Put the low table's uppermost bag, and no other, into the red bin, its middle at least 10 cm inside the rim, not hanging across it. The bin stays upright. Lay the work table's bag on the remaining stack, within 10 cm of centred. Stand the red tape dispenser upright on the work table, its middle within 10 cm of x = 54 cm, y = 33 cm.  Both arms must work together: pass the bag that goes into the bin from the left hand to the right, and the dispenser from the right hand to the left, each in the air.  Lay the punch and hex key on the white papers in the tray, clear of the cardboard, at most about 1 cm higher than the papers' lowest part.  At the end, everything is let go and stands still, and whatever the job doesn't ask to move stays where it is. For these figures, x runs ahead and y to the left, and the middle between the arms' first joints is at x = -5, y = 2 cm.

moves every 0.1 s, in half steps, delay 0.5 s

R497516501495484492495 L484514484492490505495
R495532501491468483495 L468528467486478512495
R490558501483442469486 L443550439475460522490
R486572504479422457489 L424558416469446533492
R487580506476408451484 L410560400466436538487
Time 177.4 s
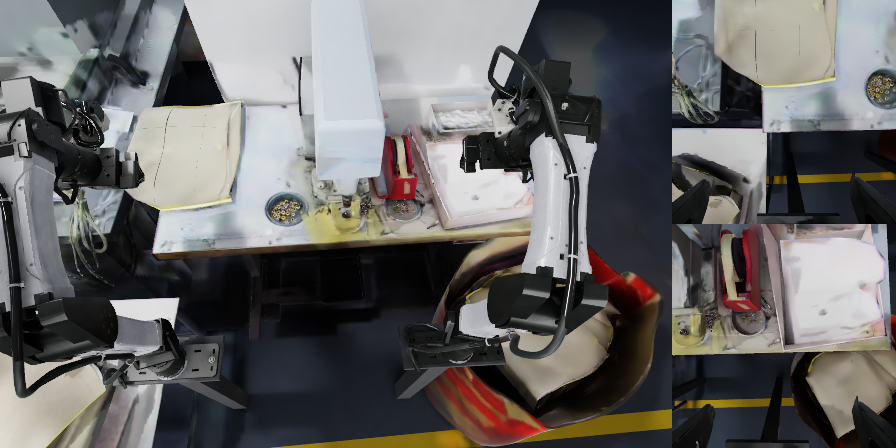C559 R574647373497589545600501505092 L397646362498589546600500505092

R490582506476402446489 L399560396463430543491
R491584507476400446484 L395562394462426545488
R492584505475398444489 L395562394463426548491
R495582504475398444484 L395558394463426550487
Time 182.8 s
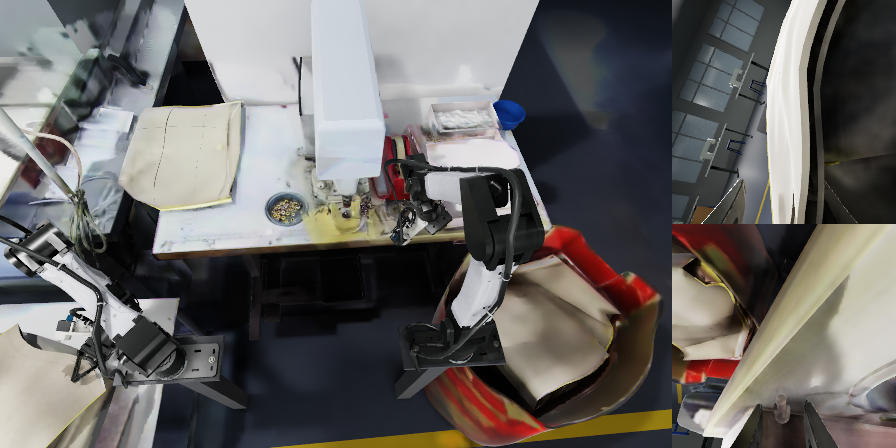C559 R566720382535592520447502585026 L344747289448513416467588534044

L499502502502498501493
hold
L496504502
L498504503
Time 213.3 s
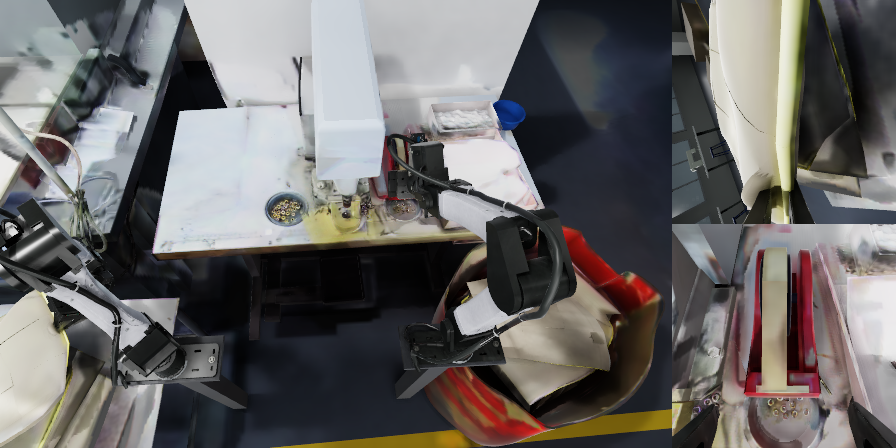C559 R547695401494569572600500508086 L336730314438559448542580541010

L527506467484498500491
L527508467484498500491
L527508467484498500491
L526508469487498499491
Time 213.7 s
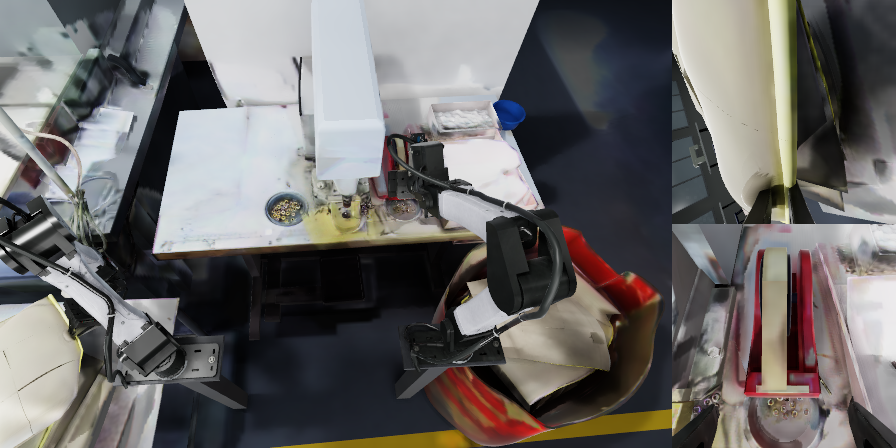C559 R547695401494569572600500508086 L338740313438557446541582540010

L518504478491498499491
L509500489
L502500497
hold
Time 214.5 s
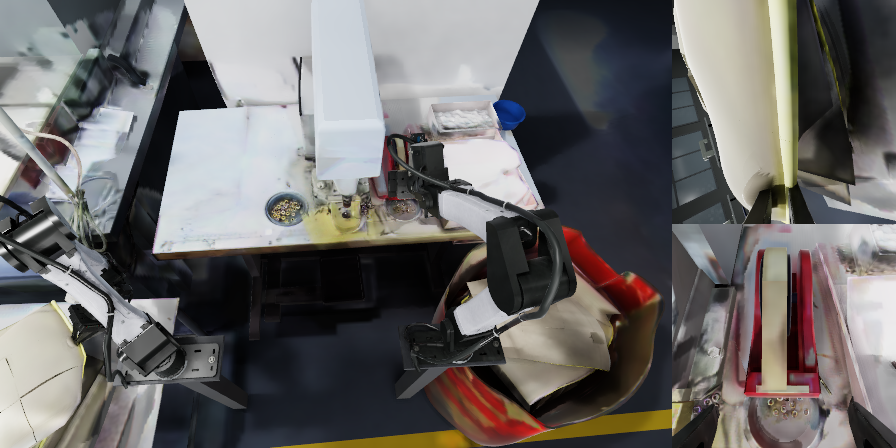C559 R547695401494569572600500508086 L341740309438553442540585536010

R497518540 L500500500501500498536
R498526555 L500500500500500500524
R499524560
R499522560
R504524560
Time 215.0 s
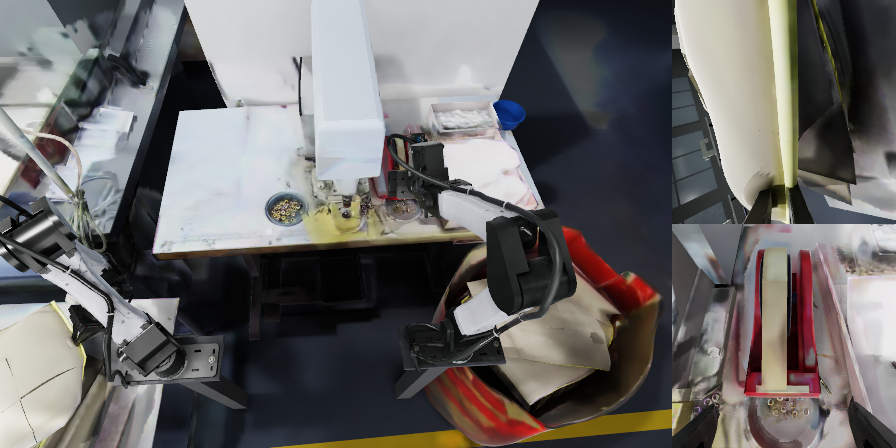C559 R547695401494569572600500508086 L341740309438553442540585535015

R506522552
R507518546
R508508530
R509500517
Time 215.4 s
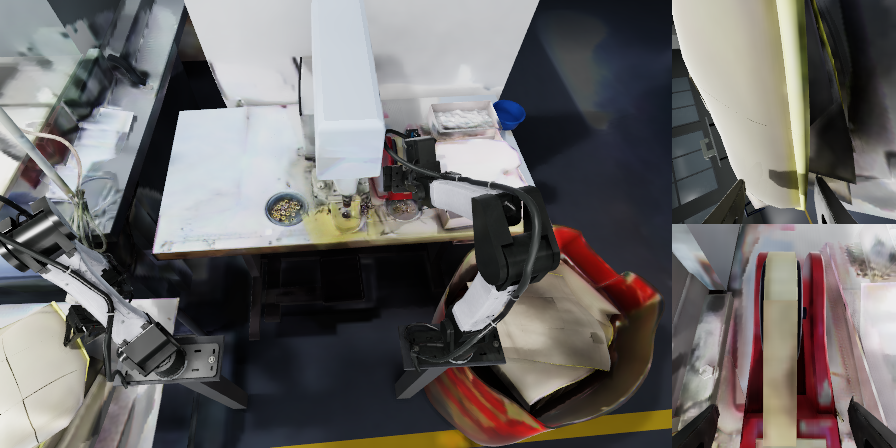C559 R544700409494570571600500509086 L341741309438553442540585535044

R508496510
R509494508
R509496508
R509496508
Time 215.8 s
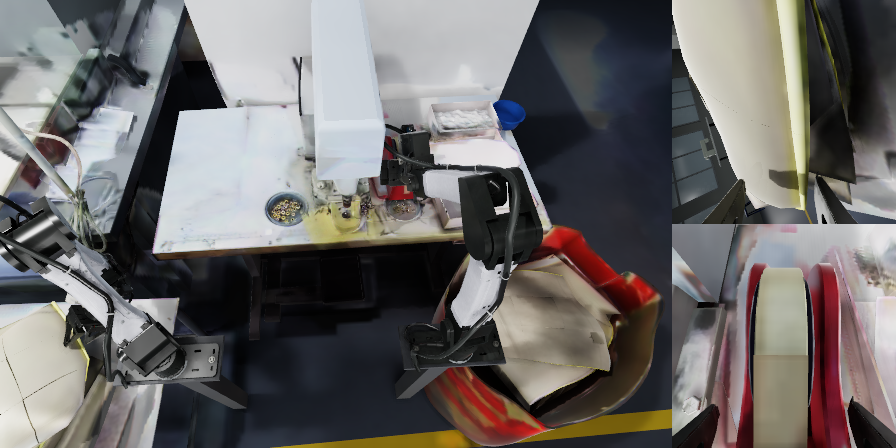C559 R544704417494570571600500509086 L341741309438553442540585535044

R509498505
R505500503
hold
hold
R500500500502502501460
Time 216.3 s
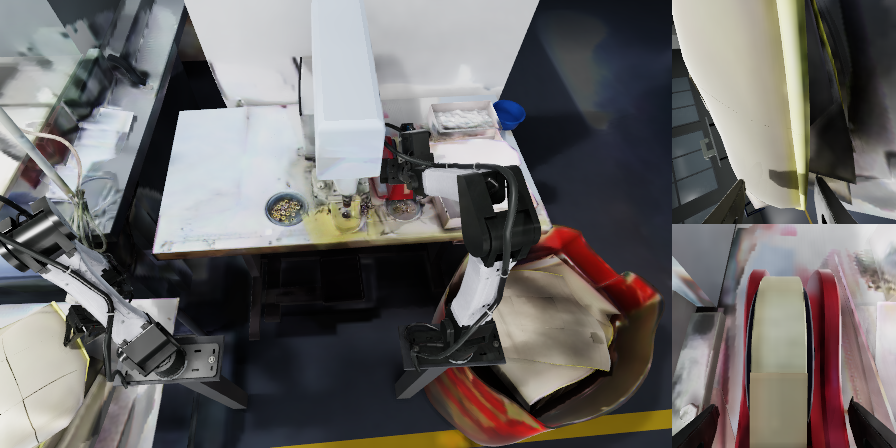C559 R544704418494570572600500509086 L341741309438553442540585535044

R500500500502502501460
R501502498500502500460
R499502497500500500460
R499502497500502500460
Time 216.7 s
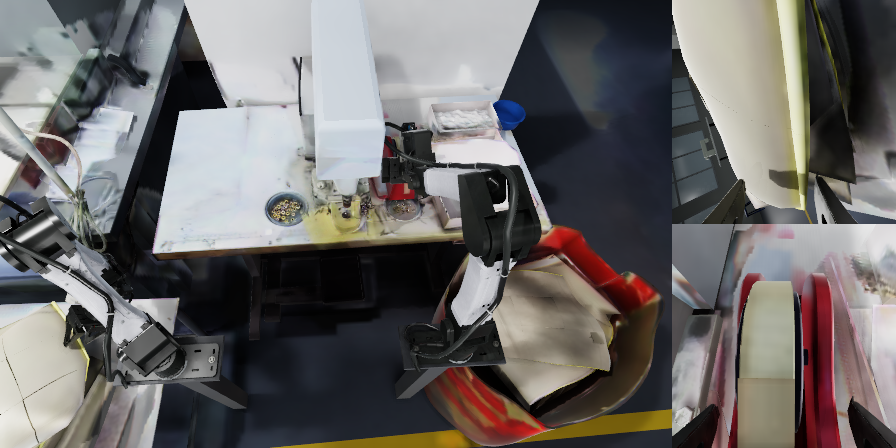C559 R545704419494569572600500509086 L341741309438553442540585535044

hold
hold
hold
hold
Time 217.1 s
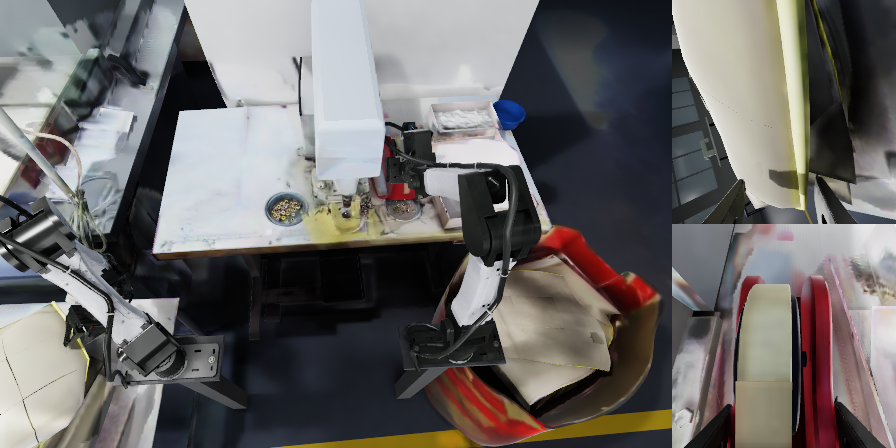C559 R545704419494569572600500508065 L341741309438553442540585535044

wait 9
R506474494 L516480516
R510446492 L533462531
R515410471500498500490 L538424557521504496500
R519372456 L528394579548506498500
R521360422512492503490 L523388579568510487500
R519348405525488505490 L532402563573516471500
R517342389532484505490 L545416545569524455500
R513346387534482506490 L551424544567530446500
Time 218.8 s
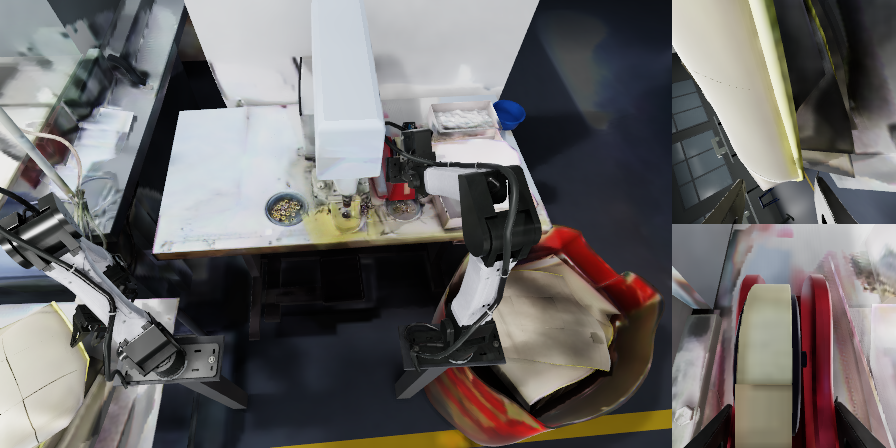C559 R545704417495571570600500508065 L347738308441553439547584527044

R505358382532476505490 L549424550568536445500
R496374377529468506490 L544414568573540450500
R472390379528448507490 L549404578578546455500
R449400382528430507490 L560402580576554459500
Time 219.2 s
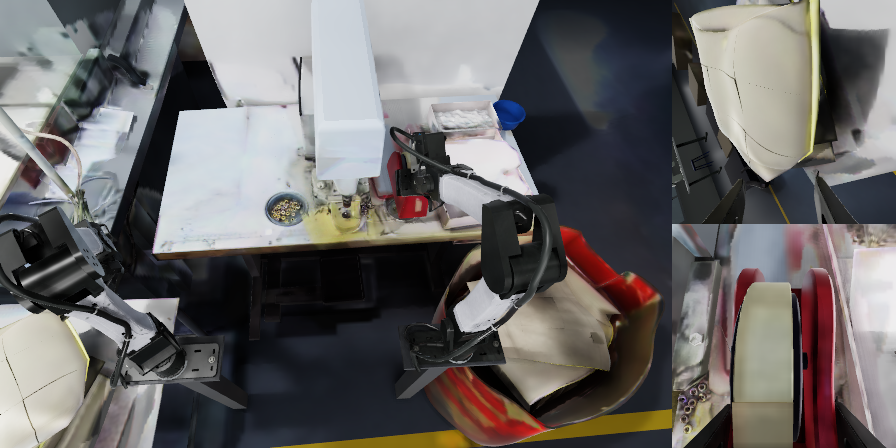C559 R550697398494579561600500510065 L350717319441571462551570550044

R423416403527412509490 L578406581574566465509
R403430420526400511490 L591408582573574471509
R393440434525394513490 L609414579571586479513
R388442434524390514490 L620416576570592488509
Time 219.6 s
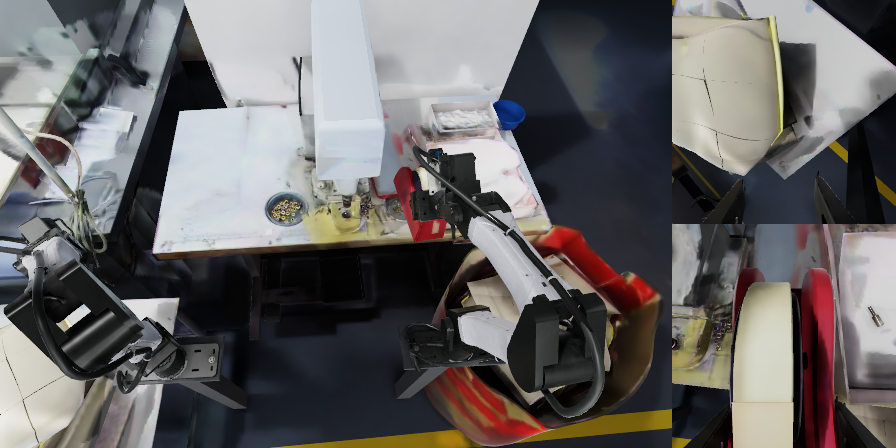C559 R553685374487578562598501519065 L358703321460591491570537561044

R383436442527392518490 L629420572569596494514
R377432448524392521490 L632420567568598499510
R376422462525398524490 L638424561566600499514
R376416471525402529490 L643426557566600499509
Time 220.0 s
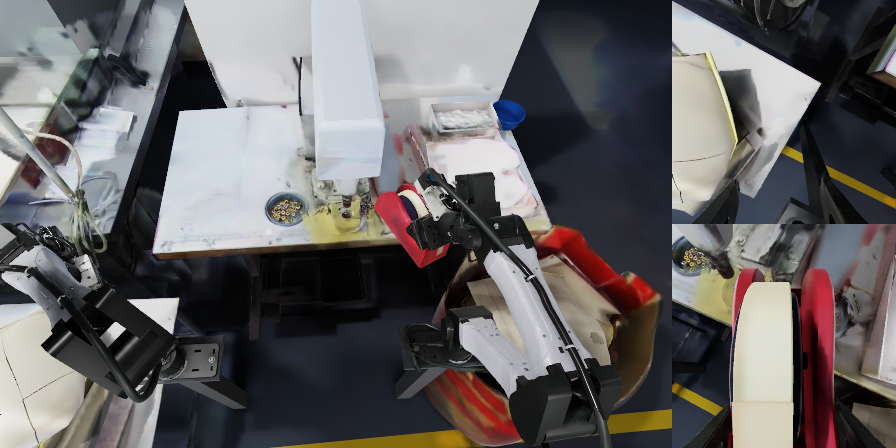C559 R545681357464577552585504553065 L370692327482595527588503548055

R379414477523410532490 L647430550565598497511
R383416477520416533490 L649434542563594491507
R400416480517430534490 L654440531557592482508
R414416480515442534490 L657450518549588476505
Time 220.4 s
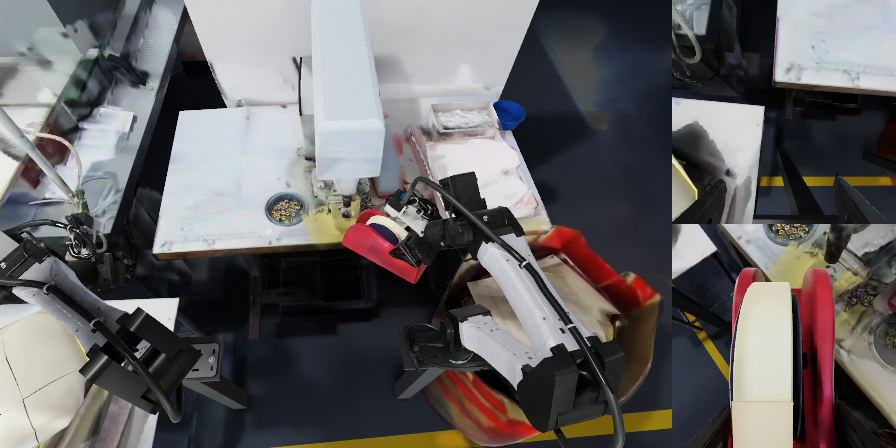C559 R532684348445579527551507585065 L389683333506584554599488507073

R438418482513460533490 L653456509544584468500
R452420483510472534490 L653460497537580461500
R462420487508480533490 L652464487526578455500
R462420487507482532490 L649468479517576452500
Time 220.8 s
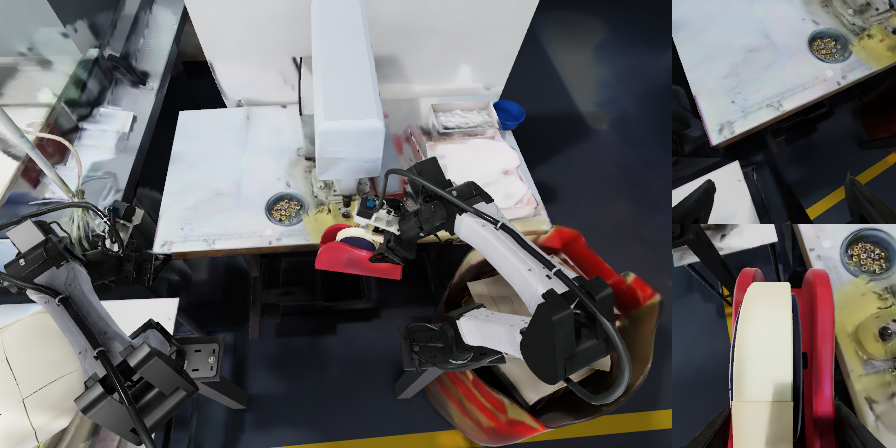C559 R518684346438578503514507599065 L410675340537569563589493456086

R462420487507484532490 L648472474508576451500
R463422485506484534490 L645478467500576453500
R467428485504486533490 L635490468490556462500
R473442482501488526490 L622504470483538474500
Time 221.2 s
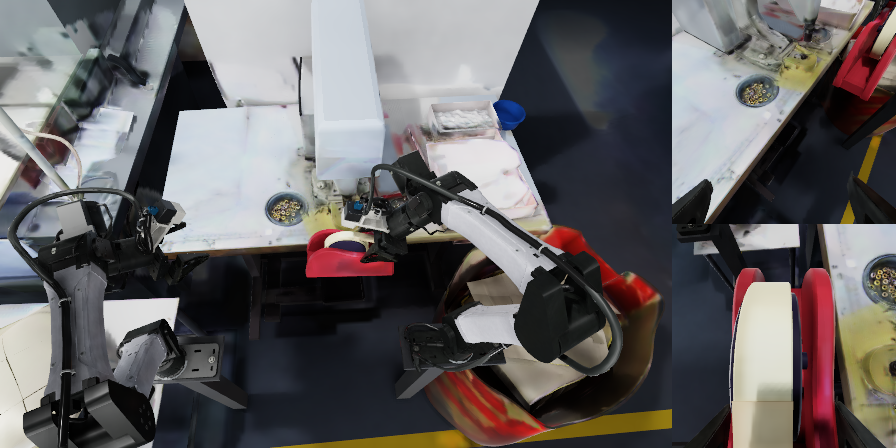C559 R514683345437578496500505600065 L433671342569551550558501419090

R480456483498490522490 L592516471472518484500
R484470484497492517490 L565522480469506493500
R489482487496494511490 L532522489475498499500
R493490491496496507490 L511514493481498500500
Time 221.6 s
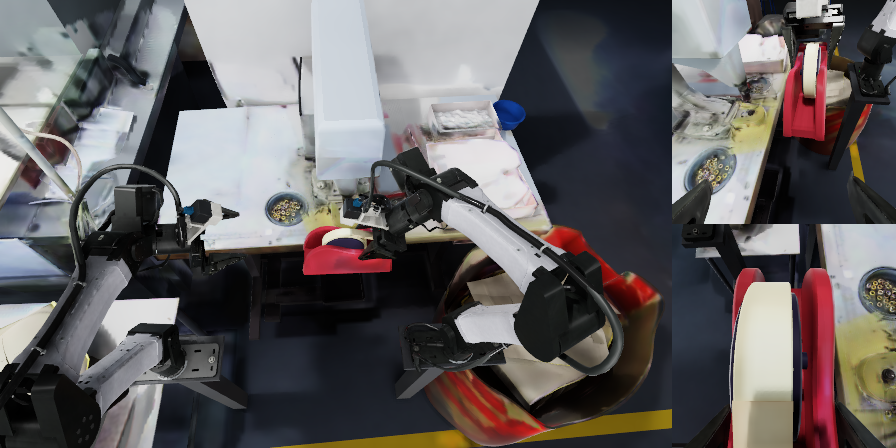C559 R512680346435576496497503600065 L457667343592532523521509403090

R496494495 L501508494489500498500
R497496498 L503504490495504497500
L502504489497504498500
L503504488498506499500
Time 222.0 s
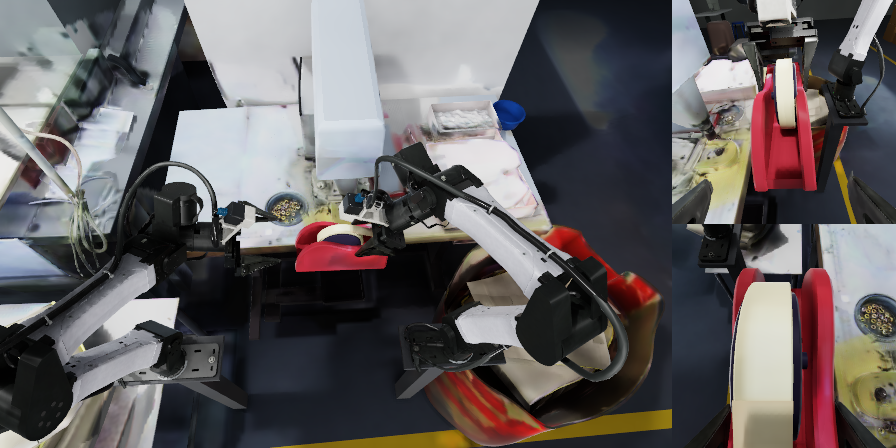C559 R510674345429570494493501600065 L472668341597524509509504400090

L503502488499506497500
L502500489
L501498491
L501494494
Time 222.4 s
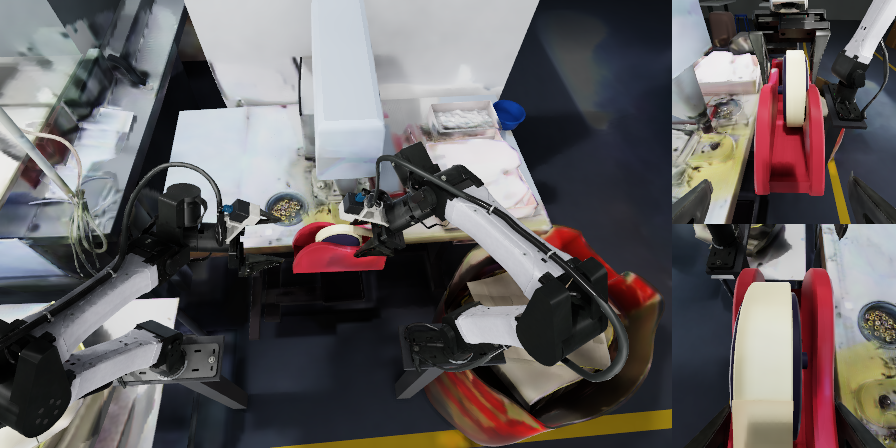C559 R509673344427568492492502600065 L473669342596526511512499401090

L502496497
L501496498
hold
hold
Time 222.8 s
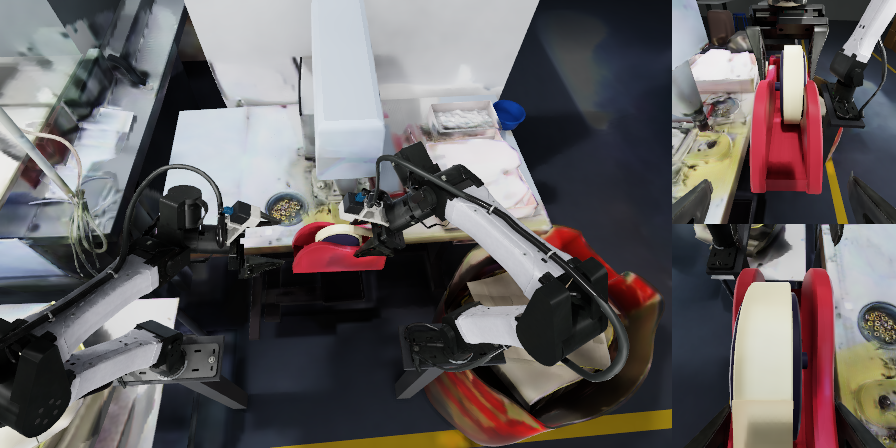C559 R509673344427568492491502600065 L473670341596526510511498401090

hold
L525504501
L548508501
L569522506495496504500
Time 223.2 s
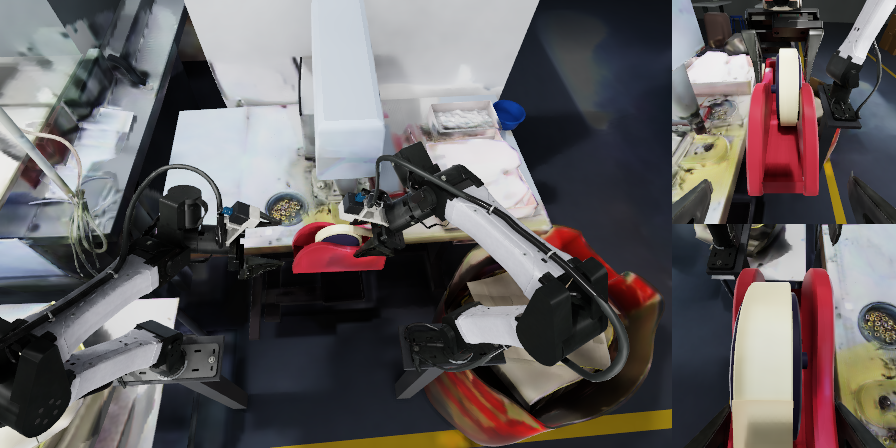C559 R509673344427568492491502600065 L473670340597525508509498400090

L574536516489490507500
L575538523489486507500
L572534528491484507500
L558524527492484505500
L546512527495486504500
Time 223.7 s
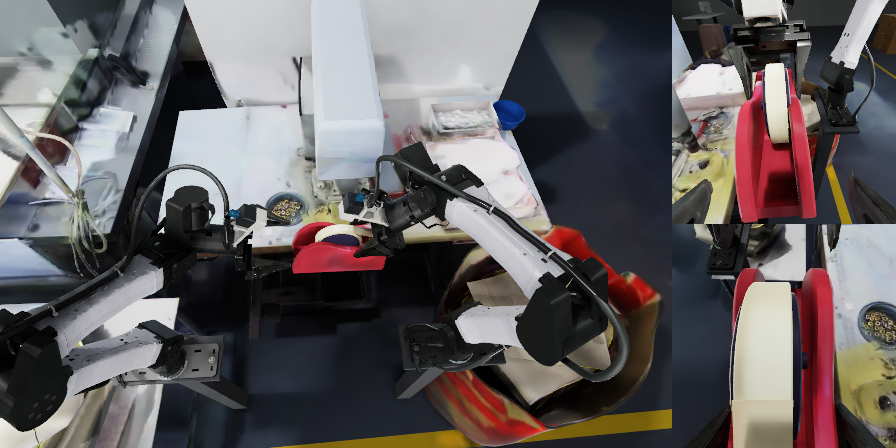C559 R509673344427568492491502600065 L479668338598522504504503400090

L529496526499488502500
L518484525501490498500
L512478523504492498500
L512478523504492498500
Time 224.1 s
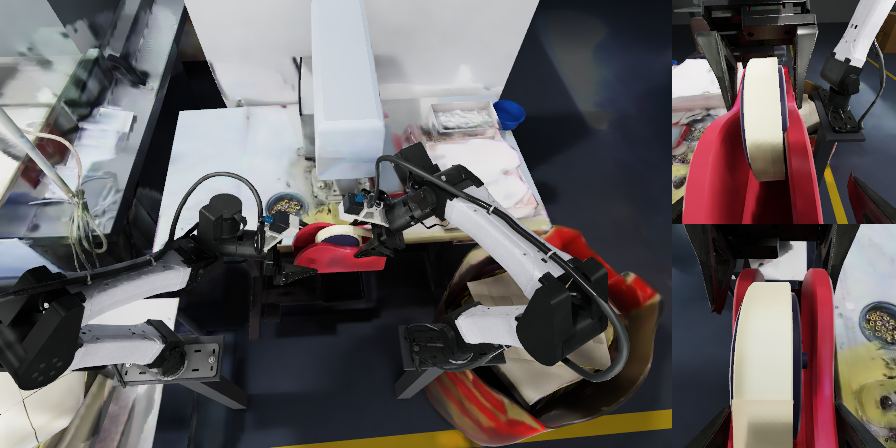C559 R509673343428568492491503600065 L491675338597524503503500400090

L510478522504494498500
L510480522504494498500
L506484517504494498500
L503492511
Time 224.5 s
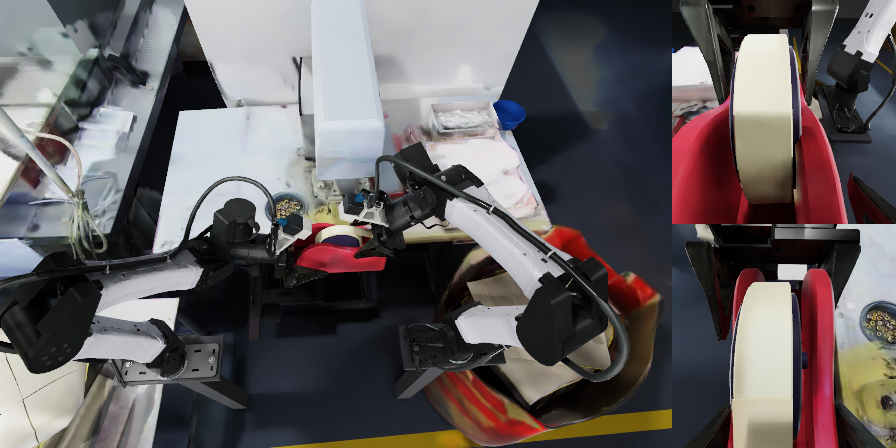C559 R509673343428569492491503600065 L495678339596527505506497400090

L500496507
L502496504
hold
hold
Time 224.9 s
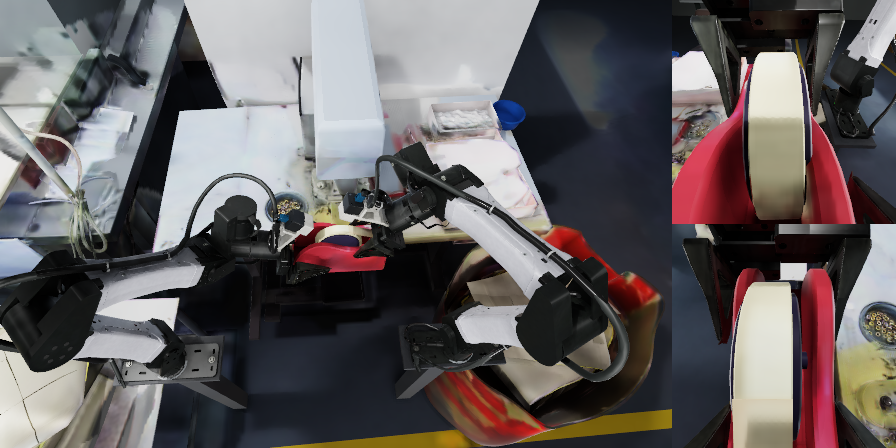C559 R509673343428568492491503600065 L496676340596526507507498400090

L500500500500500500460
L501500498500502500460
L501500498500502500460
L500500500500500500460
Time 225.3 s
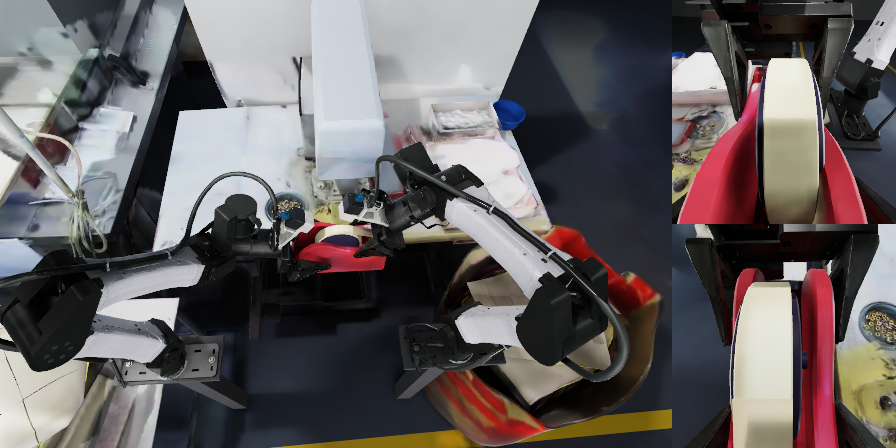C559 R509673343428568492491503600065 L496676341596526509509498400090

L500500500500500500460
L500500500500500500460
hold
hold
